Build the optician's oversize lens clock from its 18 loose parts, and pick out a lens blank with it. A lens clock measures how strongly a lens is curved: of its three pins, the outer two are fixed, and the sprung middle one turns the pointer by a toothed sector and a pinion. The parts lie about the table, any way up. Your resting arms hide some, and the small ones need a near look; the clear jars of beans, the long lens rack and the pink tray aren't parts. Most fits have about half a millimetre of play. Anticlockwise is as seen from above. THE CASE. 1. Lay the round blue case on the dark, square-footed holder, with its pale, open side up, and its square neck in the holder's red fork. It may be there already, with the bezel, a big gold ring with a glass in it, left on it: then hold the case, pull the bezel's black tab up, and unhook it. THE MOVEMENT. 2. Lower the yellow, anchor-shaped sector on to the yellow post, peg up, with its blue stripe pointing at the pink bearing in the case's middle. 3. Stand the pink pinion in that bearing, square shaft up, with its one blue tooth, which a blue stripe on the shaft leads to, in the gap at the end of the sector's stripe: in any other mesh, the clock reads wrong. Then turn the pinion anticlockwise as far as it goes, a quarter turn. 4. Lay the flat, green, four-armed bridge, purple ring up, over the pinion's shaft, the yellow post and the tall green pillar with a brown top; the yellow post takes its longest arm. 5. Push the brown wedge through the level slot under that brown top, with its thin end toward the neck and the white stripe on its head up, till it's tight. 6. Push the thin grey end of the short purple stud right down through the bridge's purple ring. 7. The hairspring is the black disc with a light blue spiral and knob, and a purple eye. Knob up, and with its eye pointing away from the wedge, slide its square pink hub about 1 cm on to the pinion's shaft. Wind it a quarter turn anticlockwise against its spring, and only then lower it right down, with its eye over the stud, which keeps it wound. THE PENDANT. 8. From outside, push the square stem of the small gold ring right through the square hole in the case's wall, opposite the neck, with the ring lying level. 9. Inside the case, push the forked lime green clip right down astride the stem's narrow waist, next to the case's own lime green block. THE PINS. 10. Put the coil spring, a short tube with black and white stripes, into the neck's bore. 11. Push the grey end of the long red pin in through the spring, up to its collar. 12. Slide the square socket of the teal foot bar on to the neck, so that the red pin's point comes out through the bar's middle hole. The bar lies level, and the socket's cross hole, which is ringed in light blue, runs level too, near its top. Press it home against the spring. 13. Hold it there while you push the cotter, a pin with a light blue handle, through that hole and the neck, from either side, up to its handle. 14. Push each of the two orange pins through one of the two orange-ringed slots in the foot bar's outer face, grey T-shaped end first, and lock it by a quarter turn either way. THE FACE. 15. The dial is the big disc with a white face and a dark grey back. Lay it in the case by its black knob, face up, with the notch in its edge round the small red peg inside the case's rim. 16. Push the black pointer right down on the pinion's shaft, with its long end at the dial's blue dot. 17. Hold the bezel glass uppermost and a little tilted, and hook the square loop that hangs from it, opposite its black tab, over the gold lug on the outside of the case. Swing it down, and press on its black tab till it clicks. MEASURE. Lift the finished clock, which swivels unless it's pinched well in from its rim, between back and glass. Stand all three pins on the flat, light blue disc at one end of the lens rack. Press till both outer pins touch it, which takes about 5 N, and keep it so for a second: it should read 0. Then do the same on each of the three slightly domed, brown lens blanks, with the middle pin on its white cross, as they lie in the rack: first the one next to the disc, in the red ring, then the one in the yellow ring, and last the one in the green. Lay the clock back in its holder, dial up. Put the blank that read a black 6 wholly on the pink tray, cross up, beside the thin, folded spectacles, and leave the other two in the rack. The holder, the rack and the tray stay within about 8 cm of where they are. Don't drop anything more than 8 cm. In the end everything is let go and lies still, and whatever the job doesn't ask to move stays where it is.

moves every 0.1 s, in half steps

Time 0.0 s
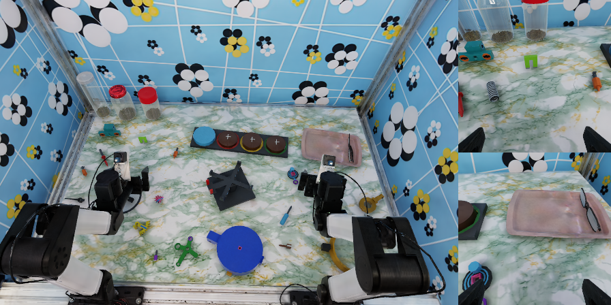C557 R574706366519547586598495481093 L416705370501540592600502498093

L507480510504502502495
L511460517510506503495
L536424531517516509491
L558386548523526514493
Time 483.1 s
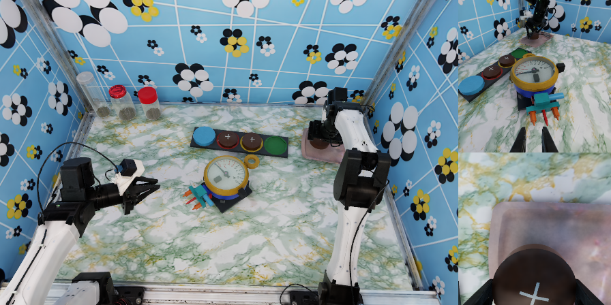C557 R584709405504595532598502483074 L450669336584533542545500411015

R564494501504514496490
R538522499500508496490
R516542497
R508554495
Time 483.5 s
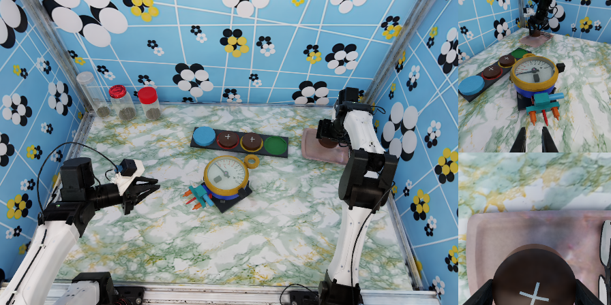C557 R590710405506594533598502478074 L450669336584533542545500411015

R504542496
R504524500
R504506502
R504502502
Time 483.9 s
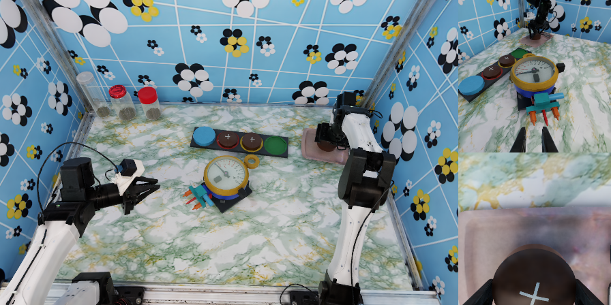C557 R590714405506594533598502478074 L450669336584533542545500411015

R504504498
R504504496
R504504496
R504502496
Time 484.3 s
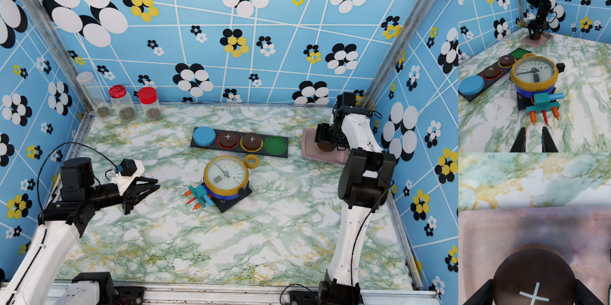C557 R591715405506594533598501478074 L450669336584533542545500411015

hold
hold
hold
hold
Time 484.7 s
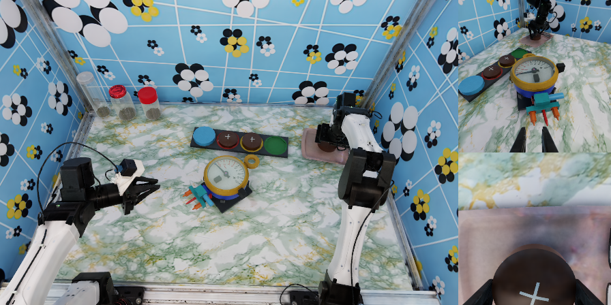C557 R591715405507594532598500478074 L450669336584533542545500411015

hold
R500504500
R498510498502498500490
R498514500
R500512502
R501502508508498497490
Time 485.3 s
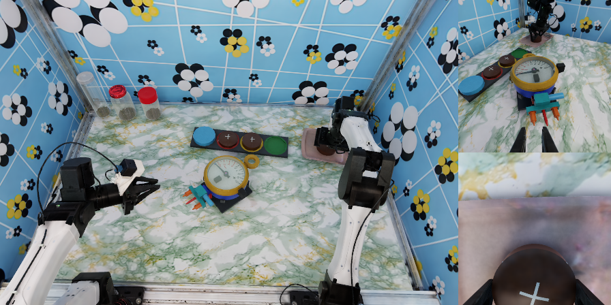C557 R591718403507595530597500478074 L450669336584533542545500411015

R501500510508498497490
R501500512508498497490
R503500510506498498490
R503500510506498498490
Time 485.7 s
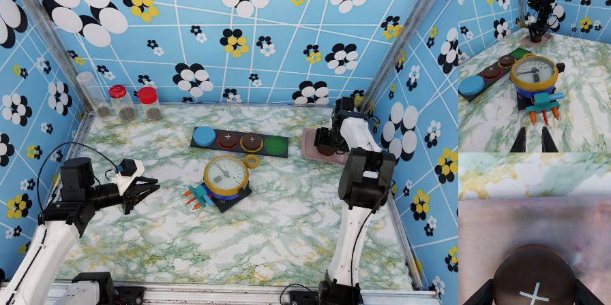C557 R591718403507595532597500478074 L450669336584533542545500411015

R503500510506498498490
R503500510
R503500510
R503500510
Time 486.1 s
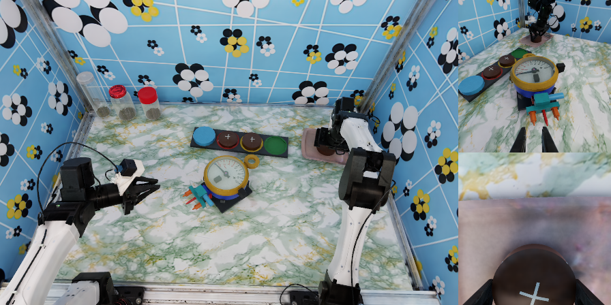C557 R591718403507594532598500478074 L450669336584533542545500411015

R503500510
R503500510
R503500510
R503500510
R503500510
R503500510
R500500506502500500490
R500502502
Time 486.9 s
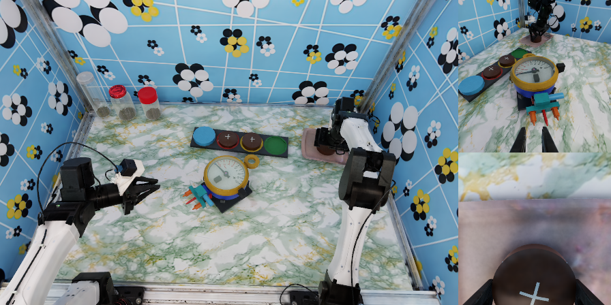C557 R591718404507594533598500479074 L450669336584533542545500411015

R500502500500500500514
R498504494498500502514
R498504494496500502513
R495504488494500502500
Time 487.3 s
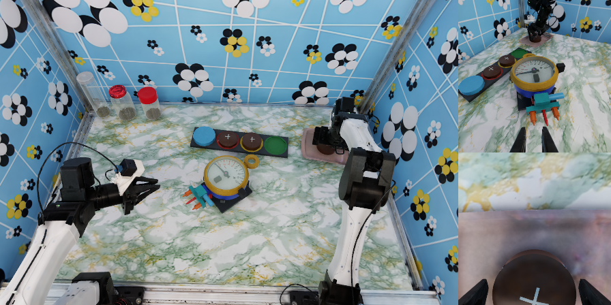C557 R591718406508593536598500479086 L450669336584533542545500411015

R495504484492500503500
R495504482490500503500
R495504482490500503500
R495504484490500503500
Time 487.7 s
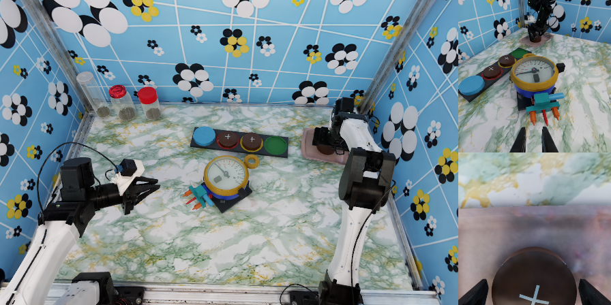C557 R591719404508594534598500479086 L450669336584533542545500411015

R497502490494500502500
R498498496
hold
hold
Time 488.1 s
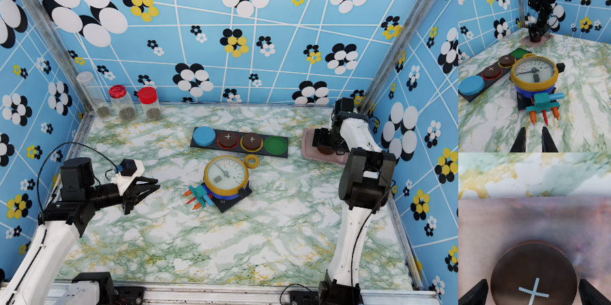C557 R591719403507594532598500479086 L450669336584533542545500411015

R498498504
R500500504
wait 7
R498480494
R495462488
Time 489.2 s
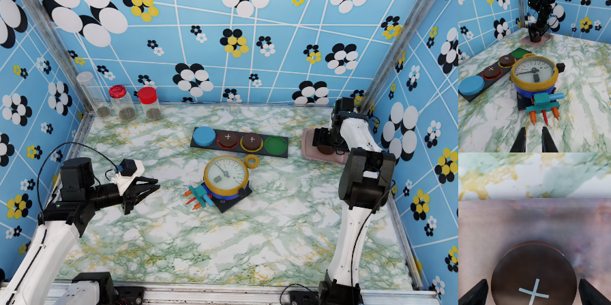C557 R591719403507594532598500479086 L450669336584533542545500411015

R494436474
R495414464
R498382444
R498364426
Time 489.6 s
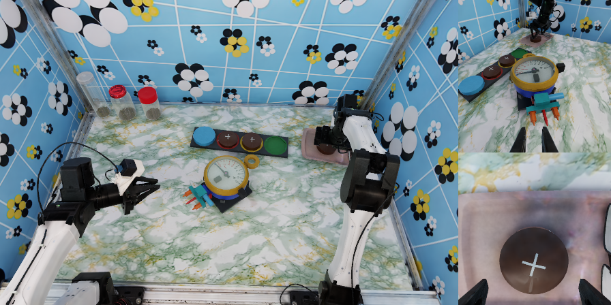C557 R590710399507594532598500479086 L450669336584533542545500411015

R498374418
R504390417
R507424429
R503450438494500500500
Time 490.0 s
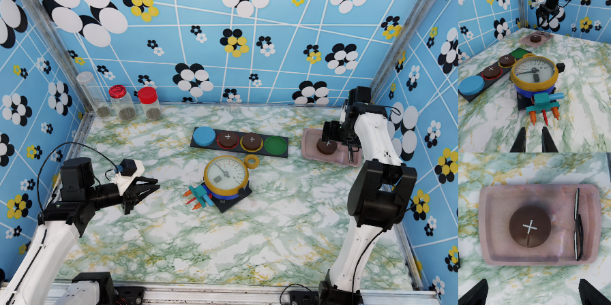C557 R590694391508593535598500478086 L450669336584533542545500411015

R501470456494500500500
R499480466
R500482474
R500480478
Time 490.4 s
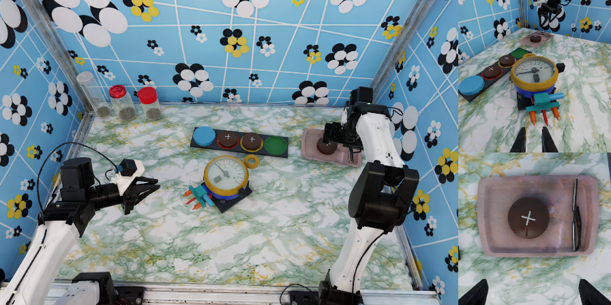C557 R590694388507594532598500478086 L450669336584533542545500411015

R500480480
R501480482
R501480486
R503484492
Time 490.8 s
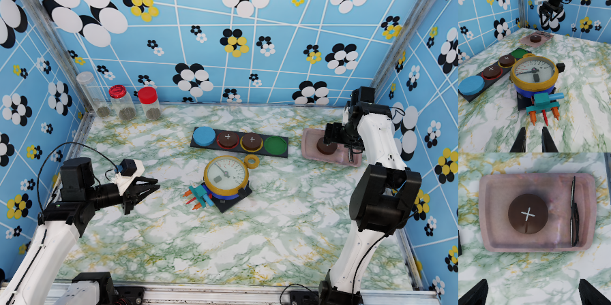C557 R590691386508594533598500478086 L450669336584533542545500411015

R502494496
R500504498
R500508498
R500506500
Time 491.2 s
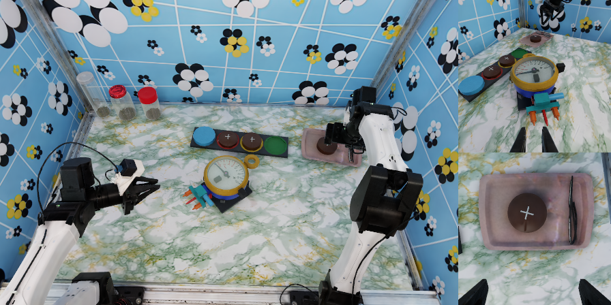C557 R590691386508594533598500478086 L450669336584533542545500411015

hold
hold
hold
hold
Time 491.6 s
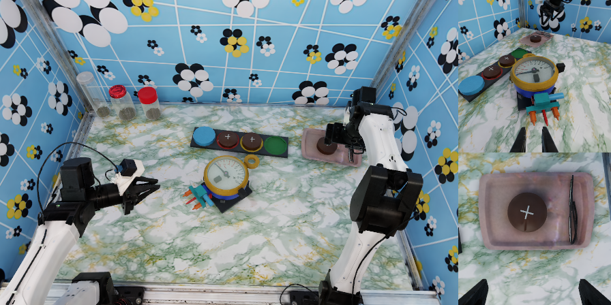C557 R590691386508594532598500479086 L450669336584533542545500411015

hold
hold
hold
hold
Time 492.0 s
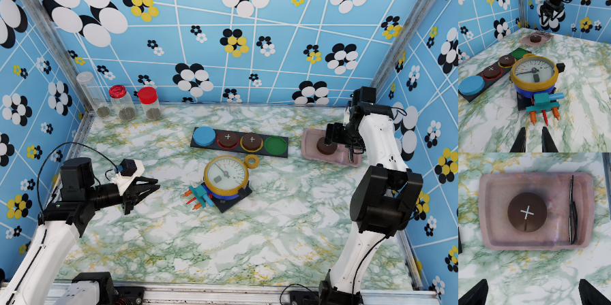C557 R590691386508594532598500479086 L450669336584533542545500411015

hold
hold
hold
hold
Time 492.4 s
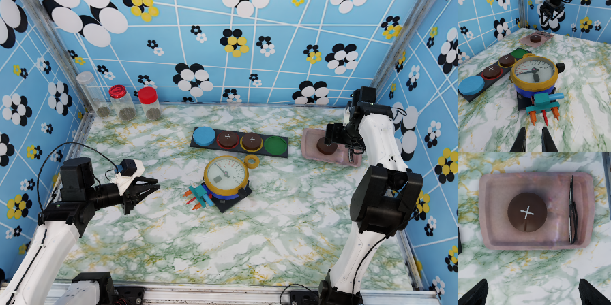C557 R590691386508594532598500479086 L450669336584533542545500411015

done
